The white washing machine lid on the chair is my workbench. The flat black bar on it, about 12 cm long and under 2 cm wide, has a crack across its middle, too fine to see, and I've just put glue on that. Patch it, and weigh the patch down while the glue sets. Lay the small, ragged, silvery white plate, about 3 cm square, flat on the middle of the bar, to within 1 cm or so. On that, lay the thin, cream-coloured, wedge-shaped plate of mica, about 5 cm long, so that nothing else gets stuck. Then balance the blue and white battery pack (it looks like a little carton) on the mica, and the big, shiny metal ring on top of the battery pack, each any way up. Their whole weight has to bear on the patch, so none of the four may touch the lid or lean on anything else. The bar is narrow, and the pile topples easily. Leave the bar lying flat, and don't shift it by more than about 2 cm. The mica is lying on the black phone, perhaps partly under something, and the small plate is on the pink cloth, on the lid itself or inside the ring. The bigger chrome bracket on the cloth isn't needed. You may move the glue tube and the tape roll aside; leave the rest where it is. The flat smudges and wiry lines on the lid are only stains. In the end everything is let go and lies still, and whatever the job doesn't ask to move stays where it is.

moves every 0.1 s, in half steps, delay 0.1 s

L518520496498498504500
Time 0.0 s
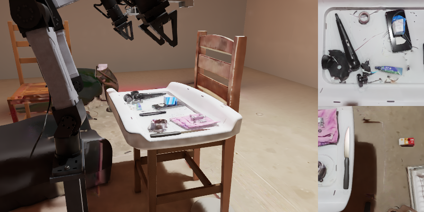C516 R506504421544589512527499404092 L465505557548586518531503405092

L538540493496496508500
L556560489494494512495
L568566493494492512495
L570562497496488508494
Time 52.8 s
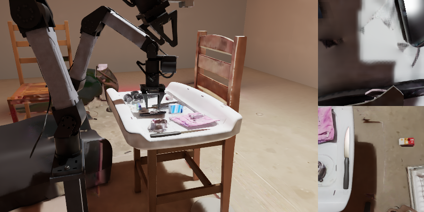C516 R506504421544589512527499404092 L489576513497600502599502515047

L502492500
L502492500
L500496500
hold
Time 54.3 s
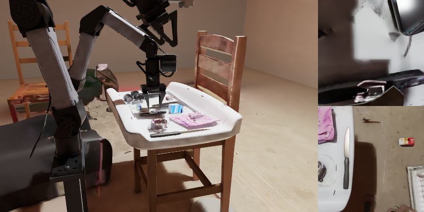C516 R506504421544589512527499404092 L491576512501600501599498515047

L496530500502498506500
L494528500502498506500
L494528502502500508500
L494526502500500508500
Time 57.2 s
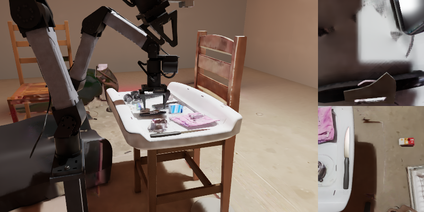C516 R506504421544589512527499404092 L491575511498600502599501515079

L510448510504534498500
L506468512508544498500
L508480516510550498495
L516482516510554498495
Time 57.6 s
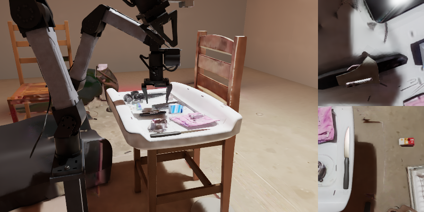C516 R506504421544589512527499404092 L494570512501600503600500498078

L522482516510556496495
L528484516510558496500
L528486518510558496500
L532488520510558496500
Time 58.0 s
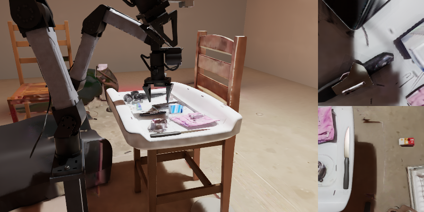C516 R506504421544589512527499404092 L496569514503600505597498475073

L534486520510558494495
L536486522510558494495
L540486521510558492500
L542486521510558490500
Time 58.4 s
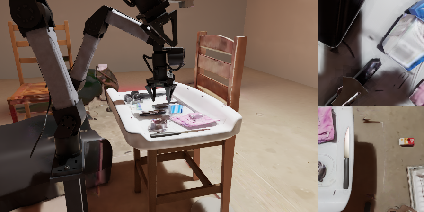C516 R506504421544589512527499404092 L499569516505600507587499450069

L544486521510558490500
L548484521510558488500
L552482519510556488495
L548484519510552488495
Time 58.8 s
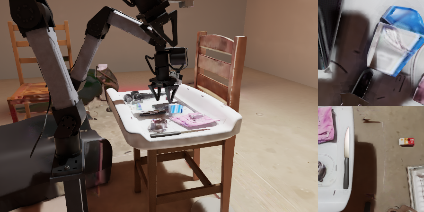C516 R506504421544589512527499404092 L503569519508599508570500429068

L544484517508542488500
L540484517506538488500
L542484517506538488500
L542484515506534488500
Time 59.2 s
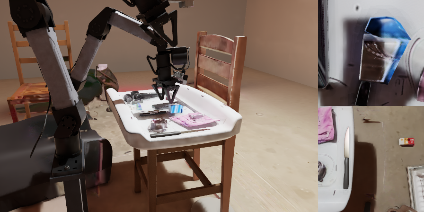C516 R506504421544589512527499404092 L506569520510599508554501416065

L542484513506532488500
L540482511506530488500
L536482510504522488500
L532482510502514490500
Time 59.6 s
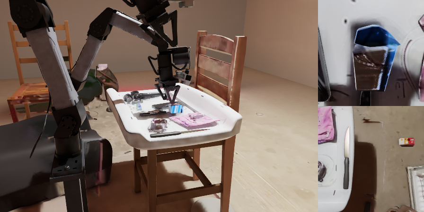C516 R506504421544589512527499404092 L508570521512599508541502409065

L530482510502508490500
L528484510502504490500
L526484508502502490500
L526484508502502490500
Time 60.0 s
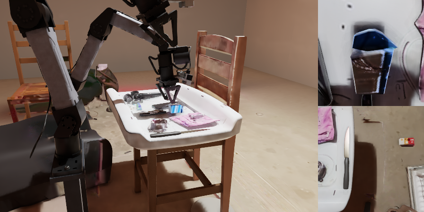C516 R506504421544589512527499404092 L509569522513599508537502407065

L522486506500502492500
L516490506500500494500
L508496502
hold
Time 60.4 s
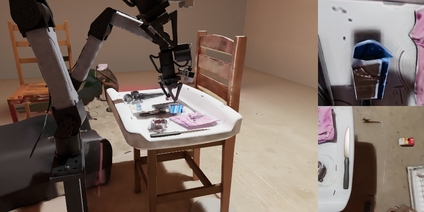C516 R506504421544589512527499404092 L512567523517598508537501407065

hold
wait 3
L508514504
L516530508
L516540510
